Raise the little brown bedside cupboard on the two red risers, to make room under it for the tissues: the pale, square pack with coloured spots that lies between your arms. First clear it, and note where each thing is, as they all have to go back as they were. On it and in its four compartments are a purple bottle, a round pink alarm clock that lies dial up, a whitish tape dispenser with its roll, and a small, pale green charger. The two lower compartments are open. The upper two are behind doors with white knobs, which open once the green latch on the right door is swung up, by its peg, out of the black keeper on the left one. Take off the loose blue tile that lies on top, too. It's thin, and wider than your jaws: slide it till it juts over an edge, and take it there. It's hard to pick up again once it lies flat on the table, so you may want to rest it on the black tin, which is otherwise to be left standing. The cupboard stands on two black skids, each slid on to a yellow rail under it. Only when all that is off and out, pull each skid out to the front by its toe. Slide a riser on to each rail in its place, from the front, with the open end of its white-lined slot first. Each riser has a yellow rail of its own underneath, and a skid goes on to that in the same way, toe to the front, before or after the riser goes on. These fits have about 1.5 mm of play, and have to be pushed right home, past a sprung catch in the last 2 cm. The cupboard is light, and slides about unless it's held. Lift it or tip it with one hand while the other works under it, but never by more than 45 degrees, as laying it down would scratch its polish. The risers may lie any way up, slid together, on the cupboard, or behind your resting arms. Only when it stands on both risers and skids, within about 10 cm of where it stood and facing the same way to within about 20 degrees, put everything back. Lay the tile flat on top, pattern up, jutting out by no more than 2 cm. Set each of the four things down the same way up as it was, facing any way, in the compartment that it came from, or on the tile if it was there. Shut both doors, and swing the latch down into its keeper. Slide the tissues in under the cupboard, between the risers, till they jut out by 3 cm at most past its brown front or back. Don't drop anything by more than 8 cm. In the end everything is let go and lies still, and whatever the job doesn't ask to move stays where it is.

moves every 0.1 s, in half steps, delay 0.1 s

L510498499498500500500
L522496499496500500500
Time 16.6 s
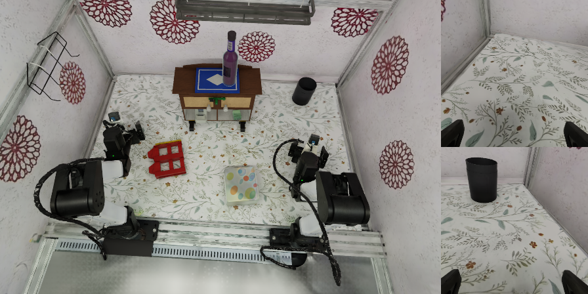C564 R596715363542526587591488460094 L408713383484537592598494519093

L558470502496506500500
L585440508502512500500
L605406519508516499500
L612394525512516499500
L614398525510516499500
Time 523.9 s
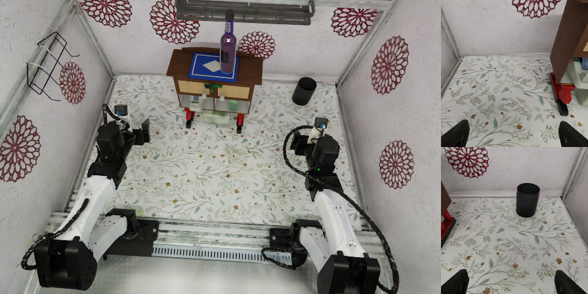C564 R582687360510537593599500490080 L428684370507535594600500493083

R494476502506494498500
R496482502
R500492500
hold
hold
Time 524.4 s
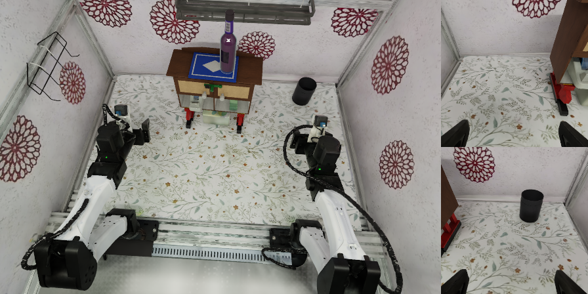C564 R580684361507534594600499493080 L428684370507535594600500493083

hold
hold
hold
hold
hold
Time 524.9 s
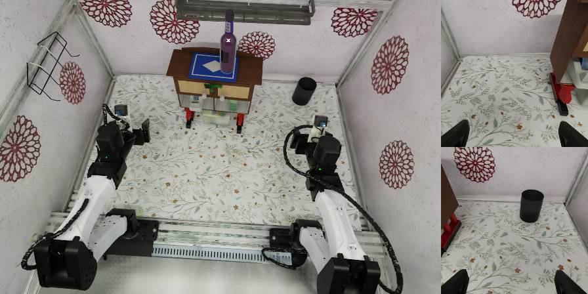C564 R581684361507534594600499493080 L428684370507535594600500493083

hold
hold
hold
hold
hold
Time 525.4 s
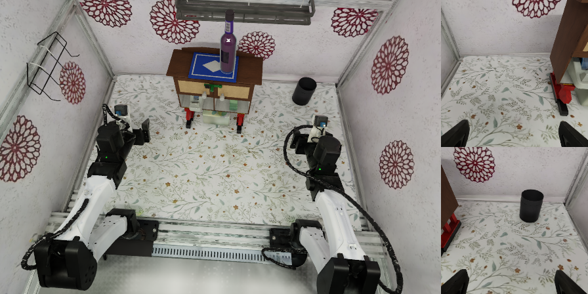C564 R581684361507534594600499493080 L428684370507535594600500493083

hold
hold
hold
hold
hold
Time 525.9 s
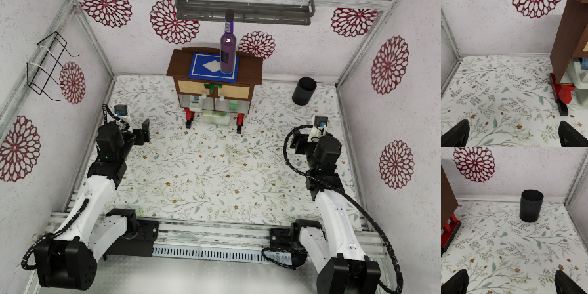C564 R581684361507534594600499493080 L428684370507535594600500493083

done
